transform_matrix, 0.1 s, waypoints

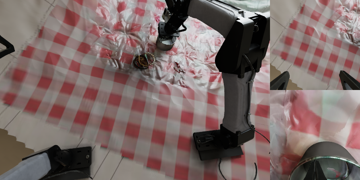R 522 -168 28, 23 12 -97, -5 -99 -14, 3. L 275 356 315, 49 -1 -87, 2 -100 2, 92. Camera 64 58 554, 33 -8 -94, -11 -99 4
right matrix: 0.973 -0.048 0.227 0.522 -0.078 -0.989 0.124 -0.168 0.218 -0.138 -0.966 0.028; gripper: 0.003
left matrix: 0.873 0.015 0.487 0.275 0.021 -1.000 -0.006 0.356 0.487 0.015 -0.873 0.315; gripper: 0.092

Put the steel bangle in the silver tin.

right matrix: 0.972 -0.052 0.229 0.522 -0.081 -0.990 0.117 -0.168 0.220 -0.132 -0.966 0.029; gripper: 0.016
left matrix: 0.873 0.015 0.488 0.275 0.021 -1.000 -0.006 0.355 0.488 0.016 -0.873 0.315
